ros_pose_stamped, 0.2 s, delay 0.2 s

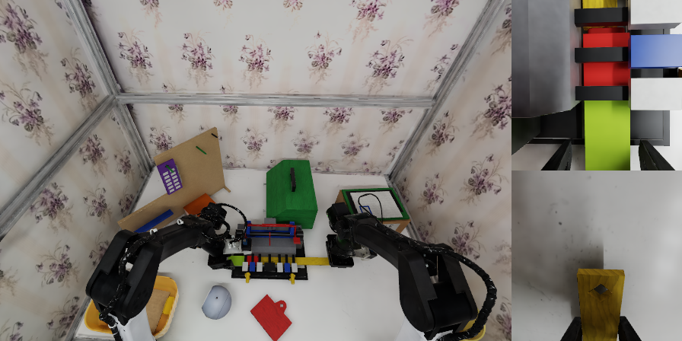R 321 -226 30, 4 3 -100, -100 -2 -4, 25. L 310 121 27, 1 -44 -90, -100 -2 0, 54. Camera -55 17 851, 69 4 -72, 5 -100 -1
right_pose: {position: {x: 0.3205, y: -0.2265, z: 0.0299}, orientation: {x: -0.714, y: 0.700, z: -0.003, w: 0.022}}
right_gripper: {position: 0.0255}
left_pose: {position: {x: 0.3104, y: 0.1212, z: 0.0274}, orientation: {x: 0.697, y: -0.681, z: 0.162, w: 0.155}}
left_gripper: {position: 0.0538}

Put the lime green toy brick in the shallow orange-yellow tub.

right_pose: {position: {x: 0.3205, y: -0.2264, z: 0.0299}, orientation: {x: -0.714, y: 0.700, z: -0.003, w: 0.022}}
right_gripper: {position: 0.0000}
left_pose: {position: {x: 0.3110, y: 0.1208, z: 0.0274}, orientation: {x: 0.697, y: -0.681, z: 0.164, w: 0.155}}
left_gripper: {position: 0.0501}
